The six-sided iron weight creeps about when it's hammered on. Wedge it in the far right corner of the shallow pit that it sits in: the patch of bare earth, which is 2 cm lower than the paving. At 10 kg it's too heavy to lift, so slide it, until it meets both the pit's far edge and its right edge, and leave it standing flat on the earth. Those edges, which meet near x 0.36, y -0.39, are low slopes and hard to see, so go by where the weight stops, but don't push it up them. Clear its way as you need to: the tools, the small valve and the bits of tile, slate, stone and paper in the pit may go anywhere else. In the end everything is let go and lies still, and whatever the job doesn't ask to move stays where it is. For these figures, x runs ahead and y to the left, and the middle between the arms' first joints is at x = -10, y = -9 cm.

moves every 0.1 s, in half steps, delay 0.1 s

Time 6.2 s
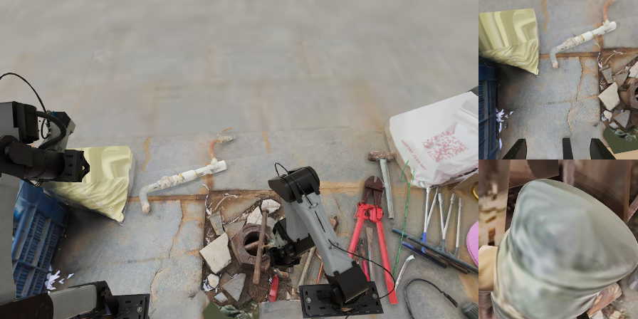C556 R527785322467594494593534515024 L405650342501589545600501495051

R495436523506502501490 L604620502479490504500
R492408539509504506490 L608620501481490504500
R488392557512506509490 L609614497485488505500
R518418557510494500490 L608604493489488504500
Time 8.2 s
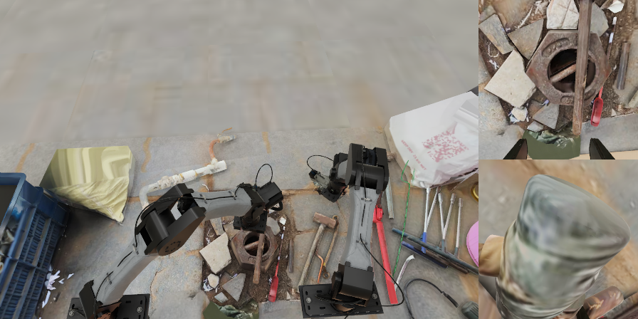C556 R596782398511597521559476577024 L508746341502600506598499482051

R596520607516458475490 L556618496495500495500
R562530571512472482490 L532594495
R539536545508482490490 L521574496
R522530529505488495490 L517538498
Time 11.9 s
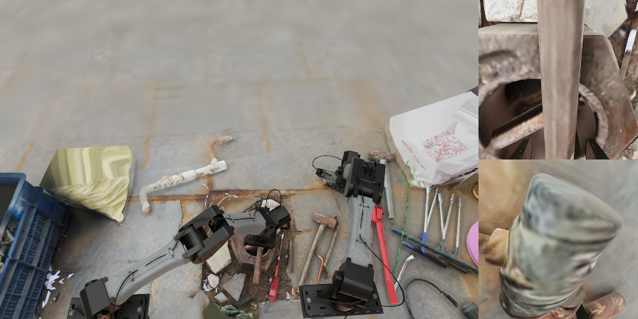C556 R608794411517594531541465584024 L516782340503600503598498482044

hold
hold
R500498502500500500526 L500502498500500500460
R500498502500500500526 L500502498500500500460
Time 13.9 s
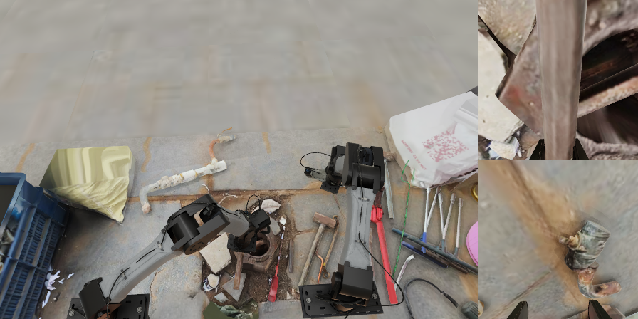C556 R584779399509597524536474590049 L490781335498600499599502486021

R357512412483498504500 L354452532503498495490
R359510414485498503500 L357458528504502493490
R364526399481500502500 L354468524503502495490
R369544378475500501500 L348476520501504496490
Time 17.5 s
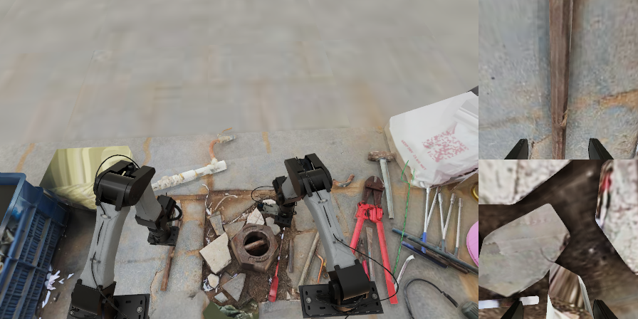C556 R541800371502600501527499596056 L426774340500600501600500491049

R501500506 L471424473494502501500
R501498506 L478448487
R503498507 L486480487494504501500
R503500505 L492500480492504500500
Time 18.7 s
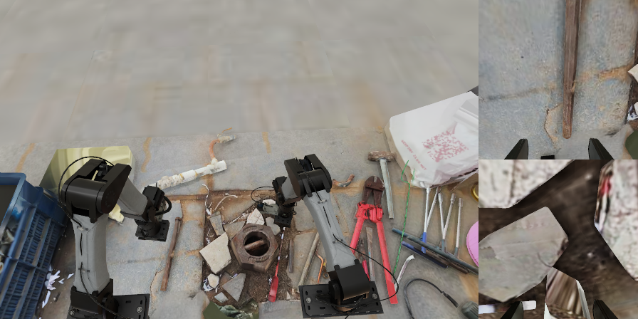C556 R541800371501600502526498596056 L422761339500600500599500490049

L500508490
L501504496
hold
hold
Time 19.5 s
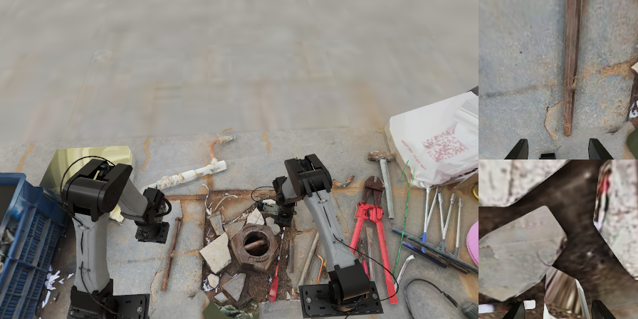C556 R541800372501600502526498596051 L422762338500600498599500490049

R500500500500500500488
R500500500500500500488
R500500500500500500488
R500500500500500500488
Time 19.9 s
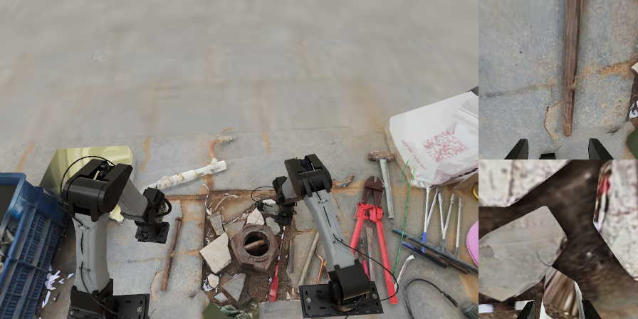C556 R541800372501600502526498597032 L422762337500600498599500490049

R500500500500500500488
R500500498500500500488
R500500498498500500488
R500500498498500500494
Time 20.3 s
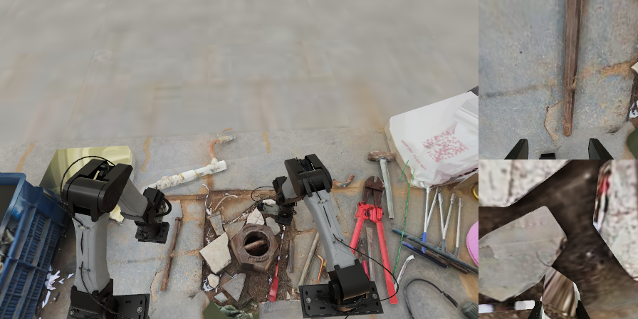C556 R541800372501600502526498597024 L422762337500600498599500490049

R500500500500500500494
R500500500500500500494
R500500498500500500504
R499486506
R497472512504500501500
R499450514
R501430513
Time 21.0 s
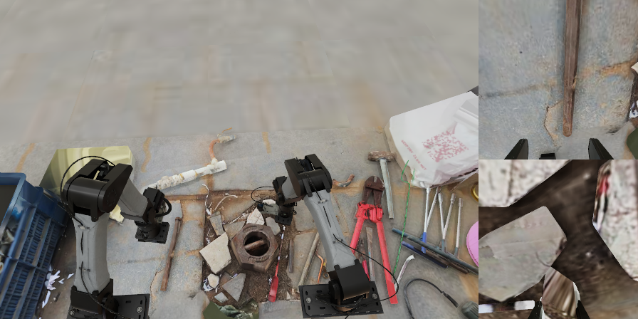C556 R541800371502600502526498596024 L422762337500600498599500490049

R510402508502502500500
R515386507502502500500
R552398515504508501500
R585418524508514502500
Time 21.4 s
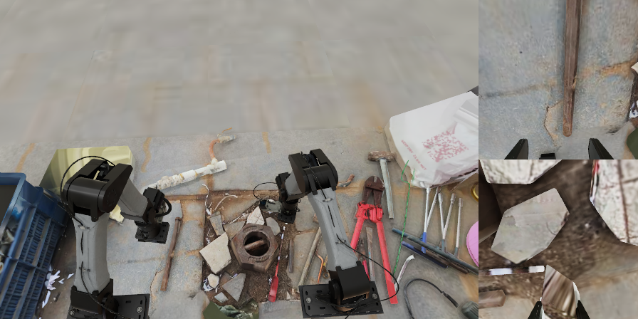C556 R545788371502600501528499596024 L422762337500600498599500490049

R630454524506520501500
R653478519504522501500
R661490510502522500500
R661494502500520502500
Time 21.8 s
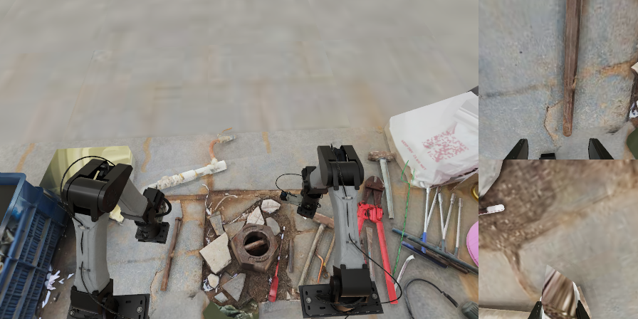C556 R570785373502600501544498590024 L422762337500600498599500490049

R658494506500518502500
R657498503500516502500
R635510499500512502500
R615520496497510503500
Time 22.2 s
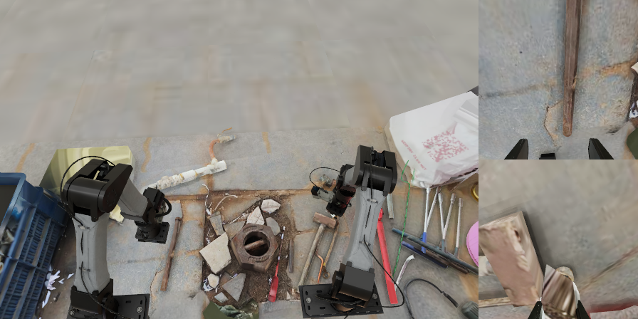C556 R599784374502600502557498582024 L422762337500600498599500490049

R569538501500504502500
R536550506
R506548501
R492540500
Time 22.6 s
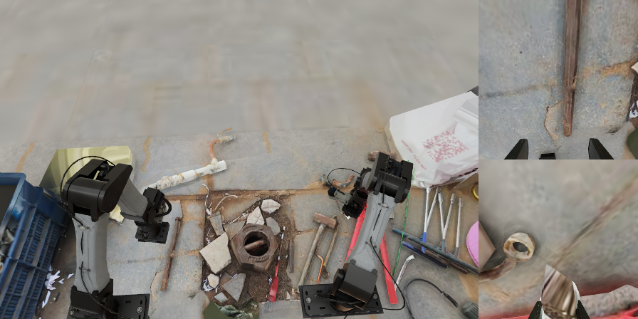C556 R609792374501600501560499580024 L422762337500600498599500490049

R491520502
R494506507
R496498509
R494498507
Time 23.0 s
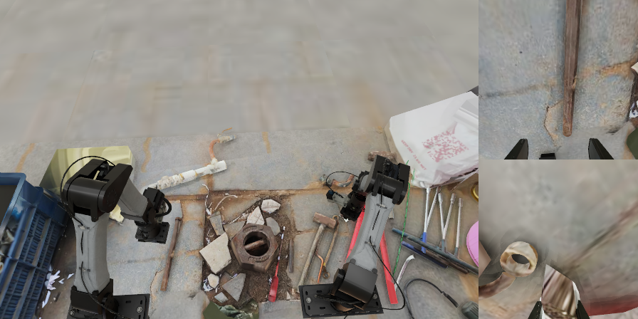C556 R609794374501600500560500580024 L422762337500600498599500490049

R495500505
R493500505
R495500503
R495500503
R497500503
R497500503
R497500503
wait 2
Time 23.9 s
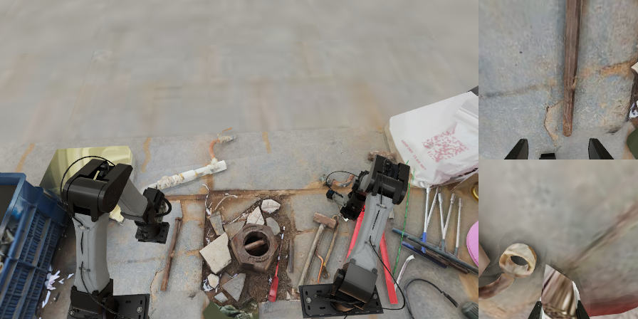C556 R608794374500600500559500581024 L422762337500600498599500490049

hold
hold
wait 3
R500500500502502500526
R500500500502502500526
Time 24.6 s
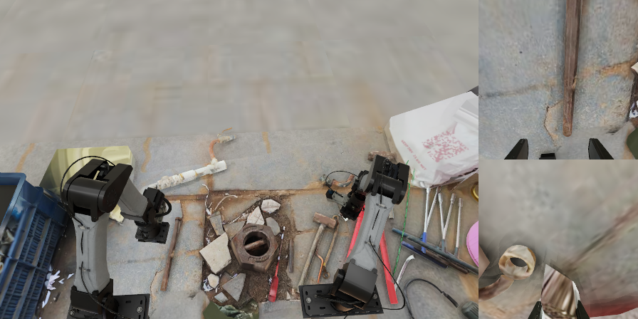C556 R608794375500600501559499581035 L422762337500600498599500490049

R499500496500502500515
R497500493
R497500493
R497500493
R500486498
R503472503502500498500
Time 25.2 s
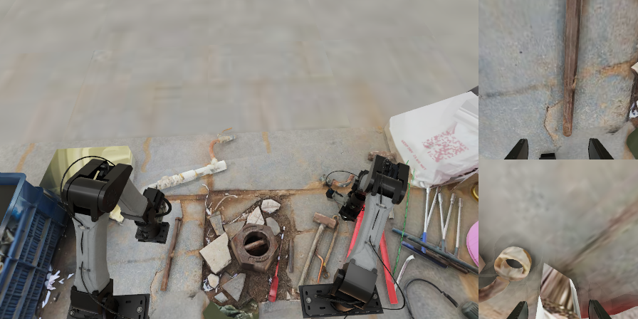C556 R608794375500600502559498581049 L422762337500600498599500490049

R500450508
R498428518505498497500
R493398533507496495500
R484378537507494495500
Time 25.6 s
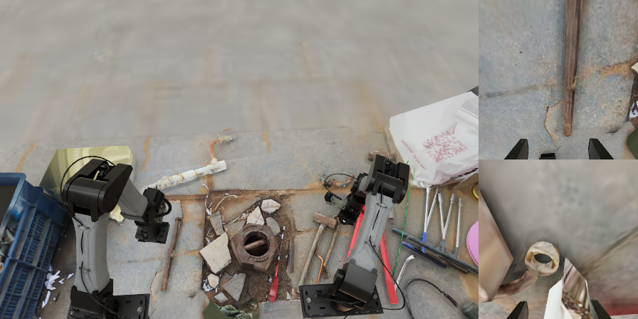C556 R605791372499600499558501581049 L422762337500600498599500490049

R451396537509486496500
R426422539511480494500
R385466530509472496500
R360494525507466497500
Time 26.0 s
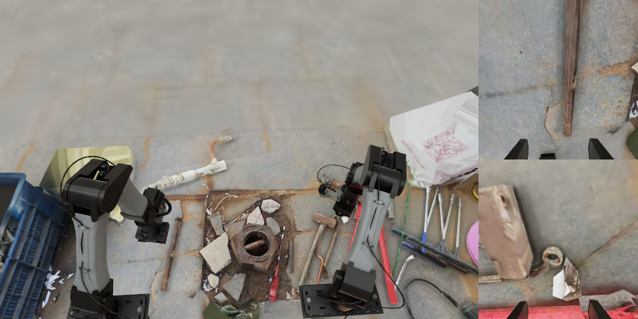C556 R593781375500600502548498588049 L422762337500600498599500490049

R349502535509464496500
R351504548513466495500
R351504546513466495500
R350506531509468496500
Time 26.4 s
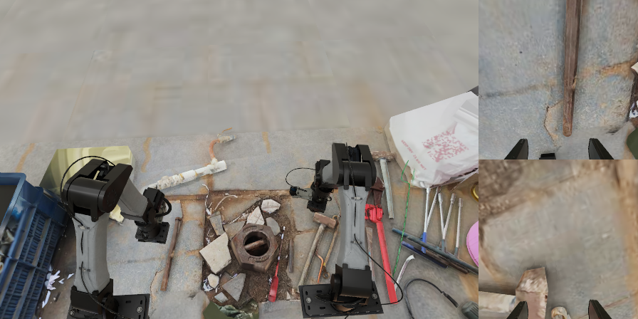C556 R565782381500600508524492597049 L422762337500600498599500490049

R352512530508468493500
R353514536510468494500
R372518536511472494500
R389522531510474494500
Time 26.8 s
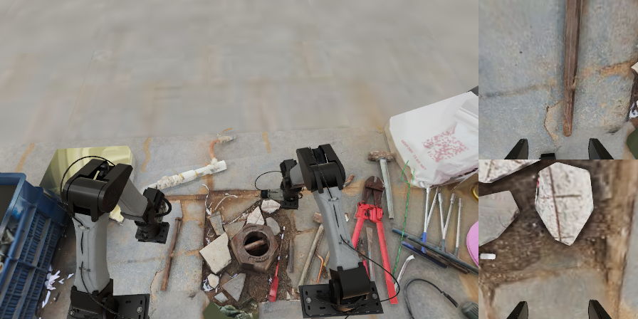C556 R538784386498599513502487599049 L422762337500600498599500490049

R438528521506486493500
R471530518504496493500
R499520512501502494500
R510510510501506494500
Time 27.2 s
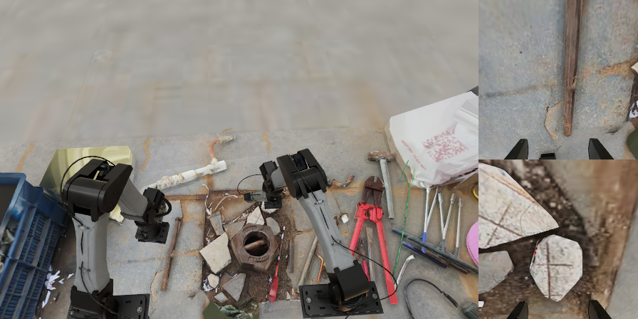C556 R528789387497599515493485599049 L422762337500600498599500490049

R512500511503506495500
R510498512503506497500
R510498510501504496500
R510498508501504496500
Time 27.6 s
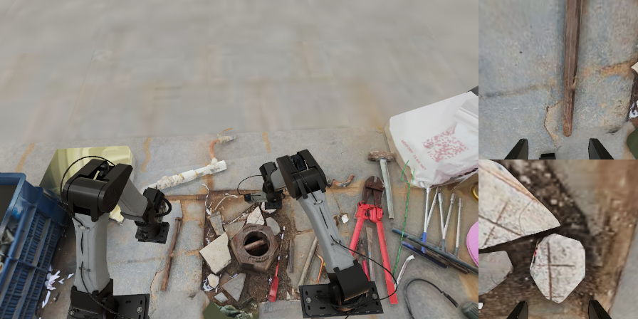C556 R528789387498599515494484599049 L422762337500600498599500490049

R508498510
R507500506
R503500503
hold
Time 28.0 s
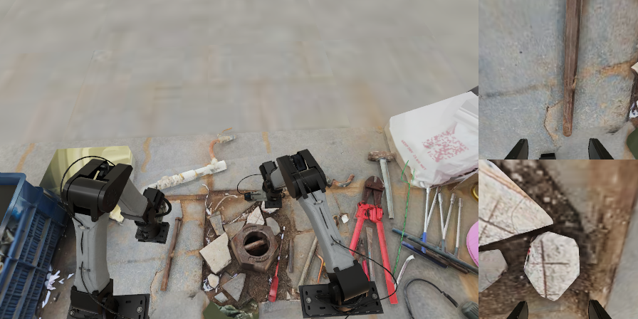C556 R528789389499599517494483598049 L422762337500600498599500490049

hold
hold
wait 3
R500514502500500500528
R495528503500500500528
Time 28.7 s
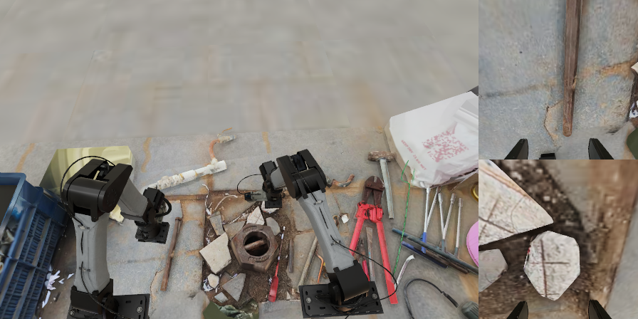C556 R528789389499599517495483598064 L422762337500600498599500490049

R496540501500500500513
R498544500
R498540498
R496534499
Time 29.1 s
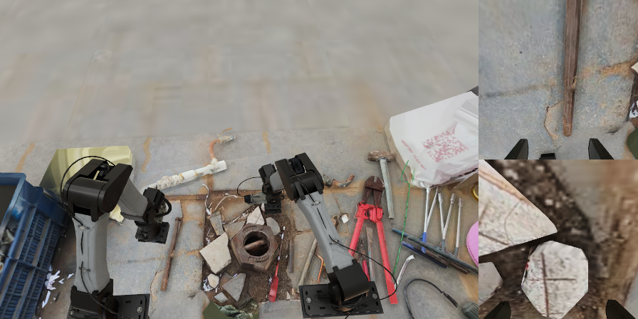C556 R528797388500599515495485599077 L422762337500600498599500490049

R495528503
R495526505
R495514505
R495506505
